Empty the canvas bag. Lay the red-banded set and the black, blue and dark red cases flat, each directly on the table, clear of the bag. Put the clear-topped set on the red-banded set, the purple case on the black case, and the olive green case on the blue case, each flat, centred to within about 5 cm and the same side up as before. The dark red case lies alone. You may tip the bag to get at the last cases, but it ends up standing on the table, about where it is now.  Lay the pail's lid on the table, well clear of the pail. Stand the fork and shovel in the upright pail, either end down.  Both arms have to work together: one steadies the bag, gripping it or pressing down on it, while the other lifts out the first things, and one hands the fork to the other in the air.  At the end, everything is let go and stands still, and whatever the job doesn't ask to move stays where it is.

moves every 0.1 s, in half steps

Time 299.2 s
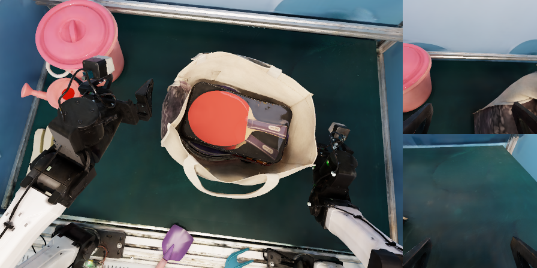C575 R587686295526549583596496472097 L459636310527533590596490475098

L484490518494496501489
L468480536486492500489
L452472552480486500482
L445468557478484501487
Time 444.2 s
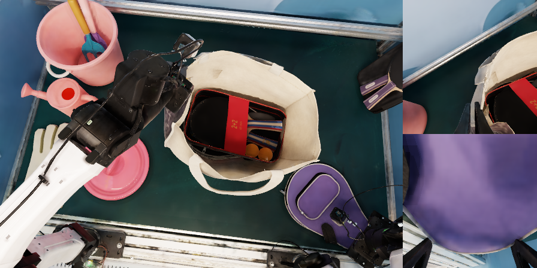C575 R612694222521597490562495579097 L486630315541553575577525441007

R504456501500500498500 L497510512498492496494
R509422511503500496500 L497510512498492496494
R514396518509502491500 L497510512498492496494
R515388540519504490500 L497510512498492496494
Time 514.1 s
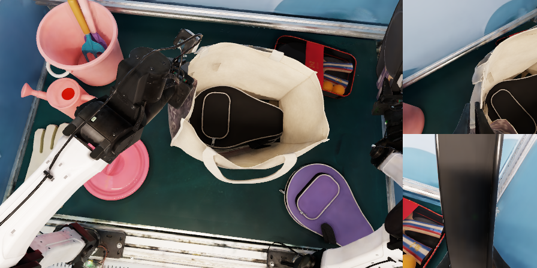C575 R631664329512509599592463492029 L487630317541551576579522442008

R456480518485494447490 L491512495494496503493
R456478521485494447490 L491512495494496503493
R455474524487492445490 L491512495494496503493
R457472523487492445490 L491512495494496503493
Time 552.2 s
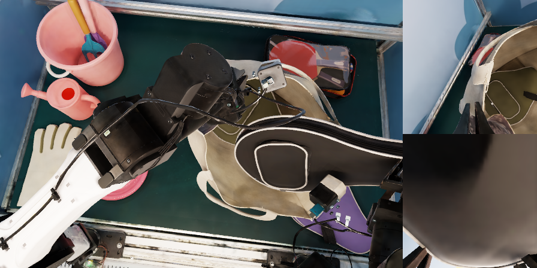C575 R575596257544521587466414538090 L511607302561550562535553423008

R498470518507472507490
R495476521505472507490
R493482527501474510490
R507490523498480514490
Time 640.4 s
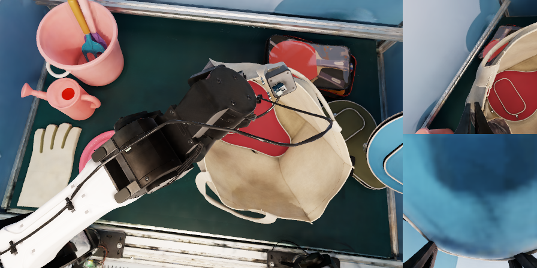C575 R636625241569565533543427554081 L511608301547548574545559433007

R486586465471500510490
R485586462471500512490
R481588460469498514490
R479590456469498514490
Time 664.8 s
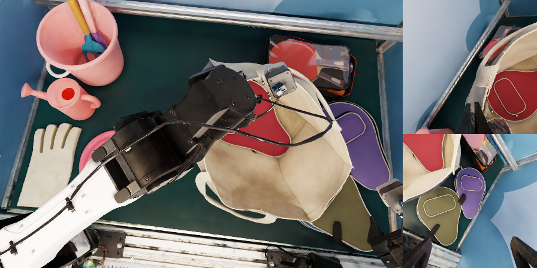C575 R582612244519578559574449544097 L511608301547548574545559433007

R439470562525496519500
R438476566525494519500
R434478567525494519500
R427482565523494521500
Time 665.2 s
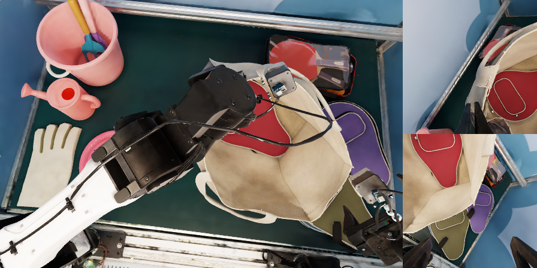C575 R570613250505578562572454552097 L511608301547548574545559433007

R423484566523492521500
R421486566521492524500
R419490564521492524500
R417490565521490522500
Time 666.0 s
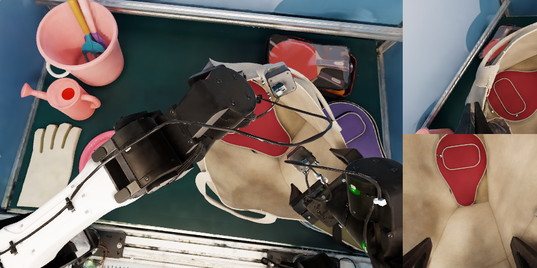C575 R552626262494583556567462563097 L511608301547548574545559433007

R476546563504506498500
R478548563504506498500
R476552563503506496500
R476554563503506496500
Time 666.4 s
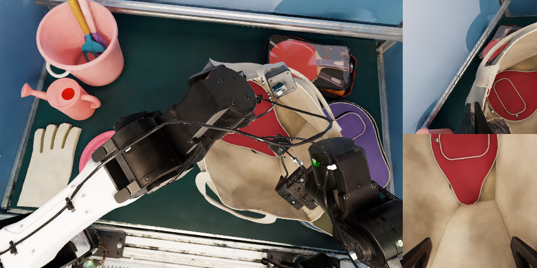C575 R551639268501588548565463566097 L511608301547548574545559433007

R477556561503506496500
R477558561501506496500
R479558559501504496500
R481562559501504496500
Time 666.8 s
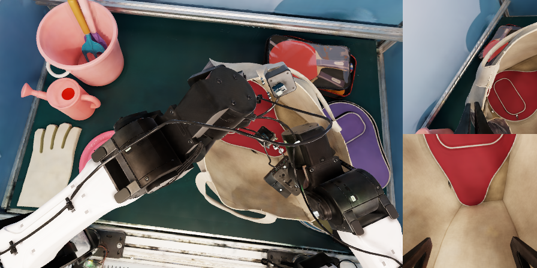C575 R550652273509592539564465569097 L511608301547548574545559433007

R485564556501502496500
R486566554501502496500
R491568556500500496500
R495570555500498496500
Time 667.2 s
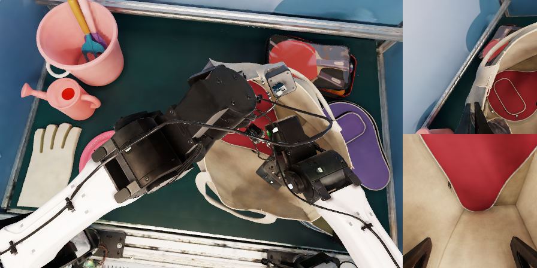C575 R549665277514594531562467572097 L511608301547548574545559433007

R505568556500496498500
R515564555500496498500
R508538547
R511530543504498503500
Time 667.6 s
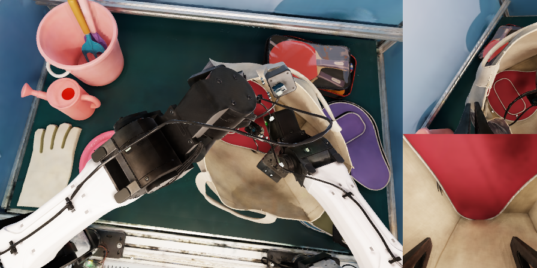C575 R553675281518595524560470574097 L511608301547548574545559433007

R513524537504498503500
R516524532502500504500
R509528525500500502500
R500526520
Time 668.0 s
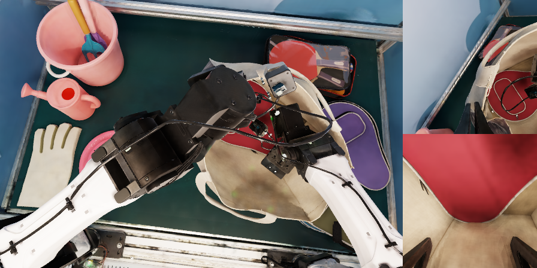C575 R557679283519596522560471574097 L511608301547548574545559433007

R496524517504500503500
R496516517507500505500
R495514521507500505500
R493516525509500505500
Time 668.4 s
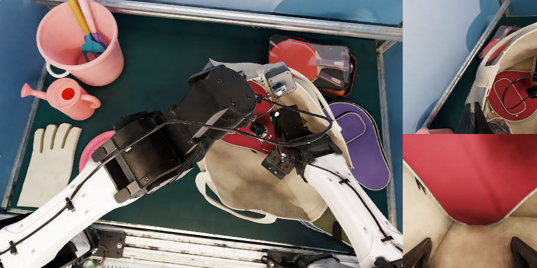C575 R558682283520596520560472575097 L511608301547548574545559433007

R493518525509500505500
R493520523509500505500
R493518523507500505500
R493514521507500505500
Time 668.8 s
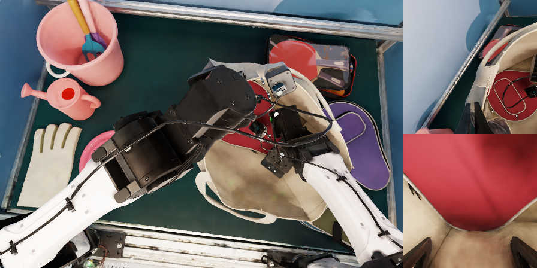C575 R558684284520596521560471575097 L511608301547548574545559433007

R492510517505500505500
R492506515505500505500
R492506513505500505500
R492506513505500505500
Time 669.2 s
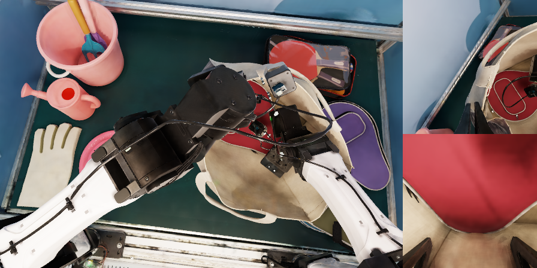C575 R558685285519596521560471575097 L511608301547548574545559433007

R492506513504500503500
R494504513504500503500
R495502511
R497498506
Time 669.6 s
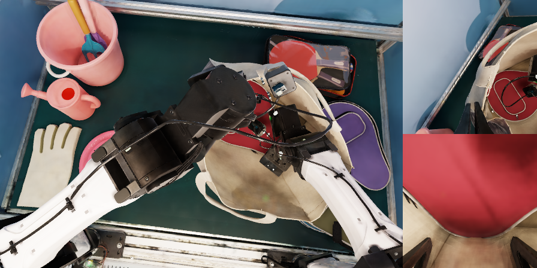C575 R557685286518596522560471575097 L511608301547548574545559433007

R499498504
hold
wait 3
R500504502
R500510504502502502500
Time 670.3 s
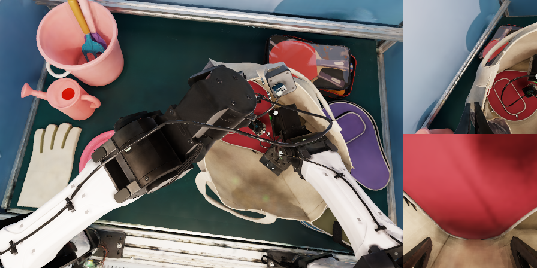C575 R557686286518596523560471574097 L511608301547548574545559433007

R501514506
R501518508
R499518510502500504500
R499522510
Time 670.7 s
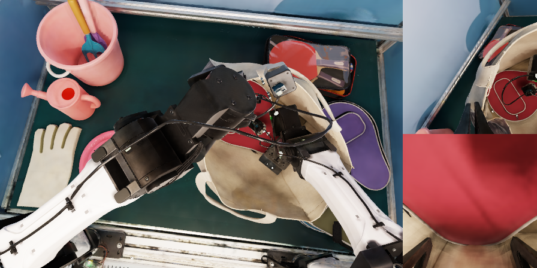C575 R557688287517595525561470573097 L511608301547548574545559433007

R499522508
R499524508
R499520504
R500520502
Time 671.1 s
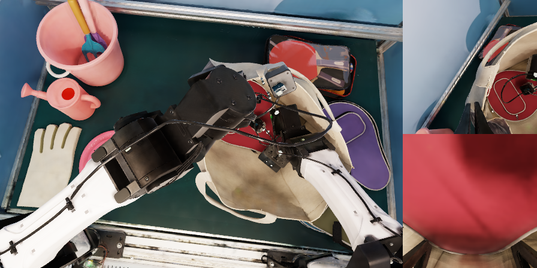C575 R557689289516595526562470573097 L511608301547548574545559433007

R498524502
R498524502
R500522500
R500522498
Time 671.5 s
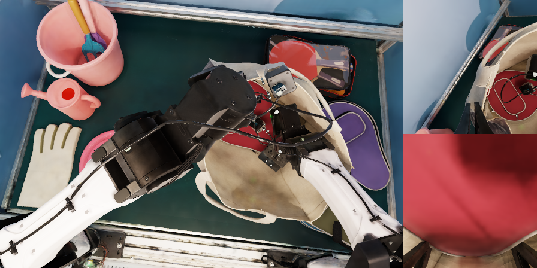C575 R557689290516595527561469573097 L511608301547548574544559433007

R500522498
R500522498
R500522498
R500522498
R500522498
R500522498
R500522498
R500522498
R500522498
R500522498
R500522498
R499514492494500501500
R501506488492500501500
R500500482492498503500
R499492478490498503500
R499494478490498503500
R500492480492498501500
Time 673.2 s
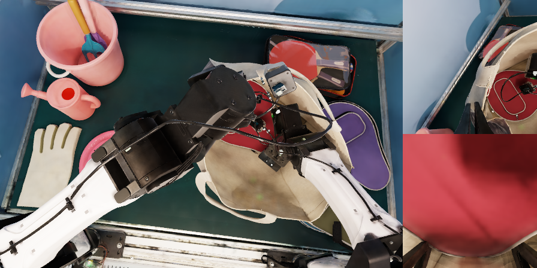C575 R557689290514595526562471573097 L511608301547548574544559433007

R498498482492498501500
R498502486492498501500
R499506488492498501500
R497510490492498501500
R497514492492498501500
R497518492492498499500
R497518492492498499500
R497518492492498499500
R497518492492498499500
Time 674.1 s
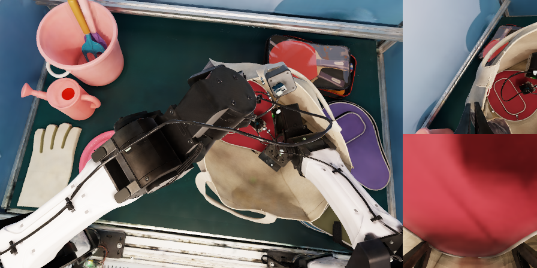C575 R557690290514596526562471573097 L511608301547548574544559433007

R497518492492498499500
R497518492492498499500
R497518492492500499500
R497518492492500499500
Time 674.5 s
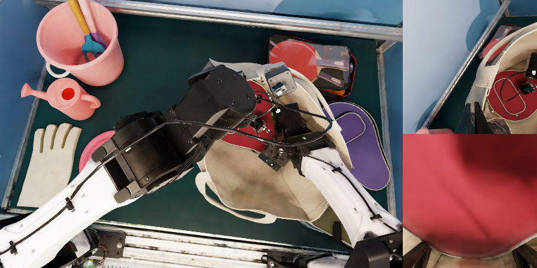C575 R557690290514596526561471574097 L511608301547548574544559433007

R497518492494500501500
R499518492494500501500
R499518492494500501500
R497518492494500501500
R497516492494500501500
R497516492494500501500
R499518492494500501460
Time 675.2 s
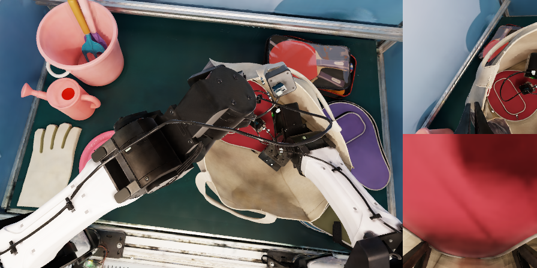C575 R557690290513596525561473574090 L511608301547548574545559433007

R497518492494500501460
R502514498498500498460
R502514498498500498460
R502514498498500498460
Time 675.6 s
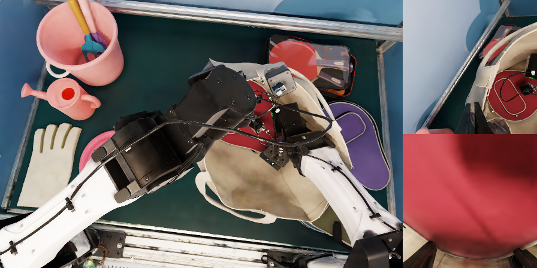C575 R557690289512596524561474575083 L511608301547548574545559433007

R502514498
R502514498
R502514498
R502514498
R502514498
R502514498
R502514498
R502514498
R502514498
R502514498
R502514498
R502514498
R502514498
R501498492
R498484486
R498470482
R497456476
R499442474
R499430472
R498438480
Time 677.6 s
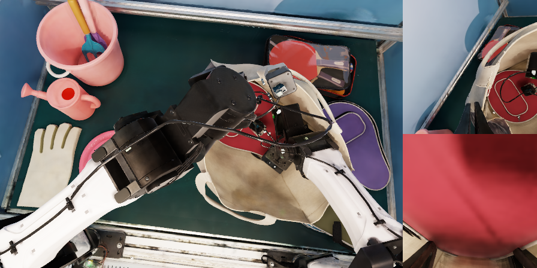C575 R557687286513597520561476575083 L512608301548549573544559432007

R495446493 L499498504
R496456499506502501490 L497498504
R494460503508502503490 L499498504
R495460505508502503490 L499498504
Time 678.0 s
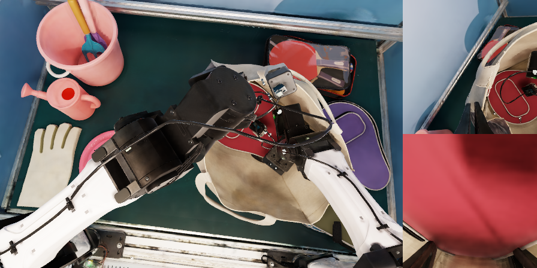C575 R557686285514597519561477576083 L512608300548549573544559432007

R495460505510502503490 L499498504
R495464507510500501490
R495476507508500501490
R497490508
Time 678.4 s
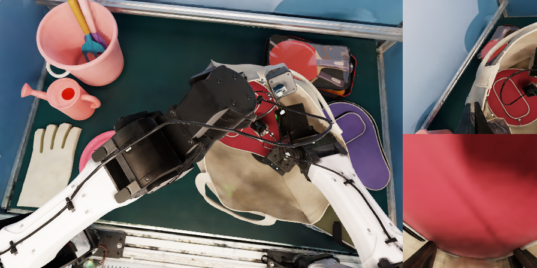C575 R557681285513597522561475575083 L512608300548549573544559432007

R499500506
R500502504
R500502504
R500502504
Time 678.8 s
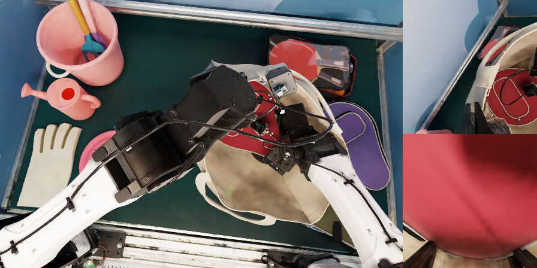C575 R557681285513597523562474575083 L512608301548549573544559432007

R499502504
R499502504
R499502504
R499502504
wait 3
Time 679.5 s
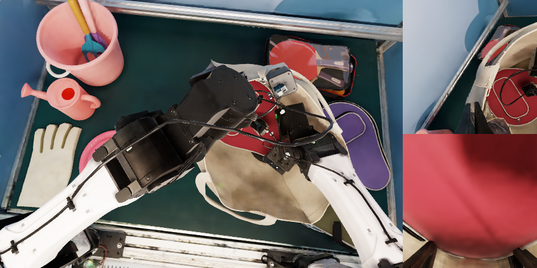C575 R557681285513596523561474574083 L512608301547549573544559432007

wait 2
R498480480502498500490
R495458460
R496432450506498499490
R502412447506500497490
R506418453504502498490
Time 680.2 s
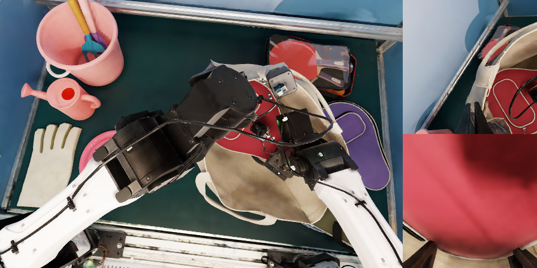C575 R555671281512595529560470574083 L512608301547549573544559432007

R512420454497504492490
R518422447492504487490
R518440451490504487490
R524436449490506481490
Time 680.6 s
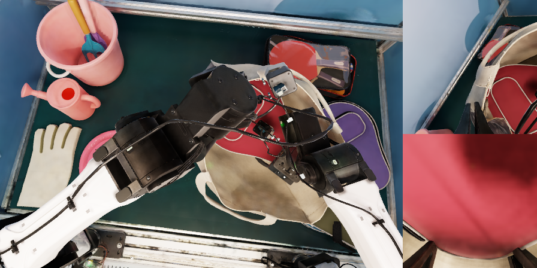C575 R555660278516594529559467574083 L512608301547549573544559432007

R532430446489508473490
R528440452491506475490
R531442456494506465490
R535446453492508455490
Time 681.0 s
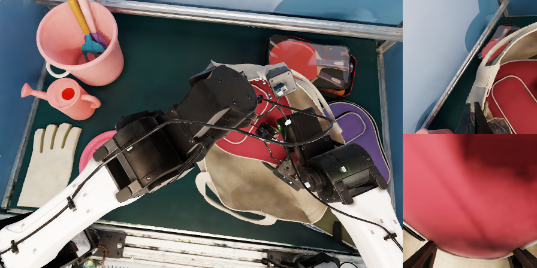C575 R556649274527592528555461574083 L512608301547549573544559432007

R533452460497506446490
R534462468503506441490
R538476477511504438490
R537476489519502439490
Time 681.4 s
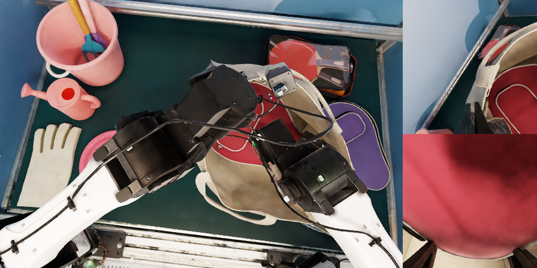C575 R556644271547582533543446572083 L512608301547549573544559432007

R534470496525498442490
R534466500527496444490
R532456500527488444490
R532446498527484444490
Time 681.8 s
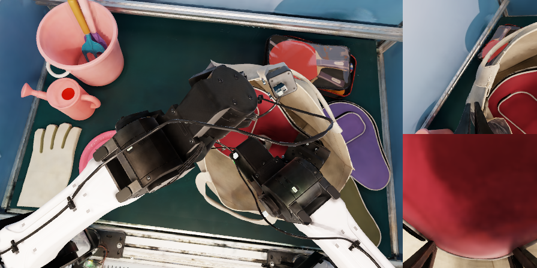C575 R556642271561564546524430567083 L512608301547549573544559432007

R531436492525478444490
R531424490524474447490
R529414488522472447490
R523410489517470445490
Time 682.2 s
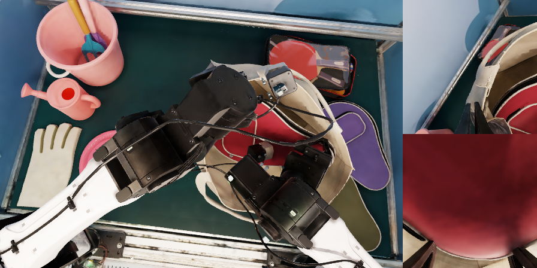C575 R558634270565546560500420560083 L512608301547549573544559432007

R519402488512470450490
R516398486507470455490
R517420490504480465490
R517420488501482474490
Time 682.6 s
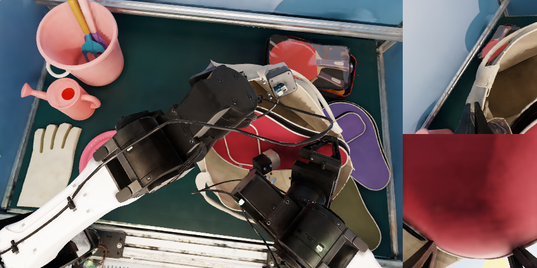C575 R559623268561534571480420556083 L512608301547549573544559432007

R519422488499482478490
R520426485497480476490
R524428483497480476490
R522442485497482474490
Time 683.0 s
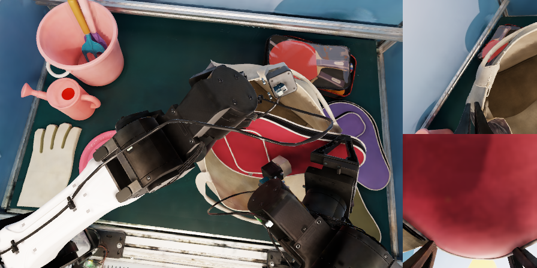C575 R561614265556532577469423555083 L512608301547549573544559432007

R519454492497484474490
R517458494501484476490
R517460494503484477490
R517460492506484481490
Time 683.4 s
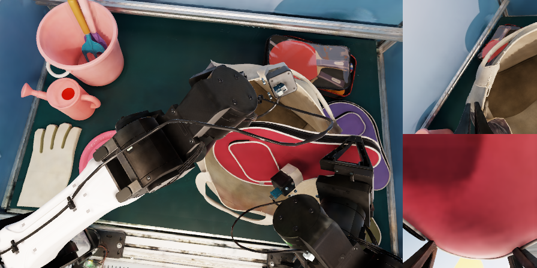C575 R563607264550527582457425551083 L512608301547549573544559432007

R517462494506484485490
R517462494509482489490
R517464494511478493490
R515460494514474498490
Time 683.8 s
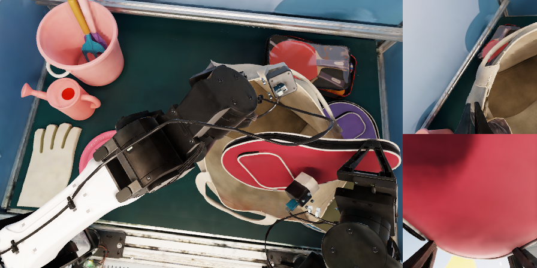C575 R567602261543522588450425543083 L512608301547549573544559432007

R516456496519470504490
R508456503519468508490
R501460506519468510490
R491458511520468514490
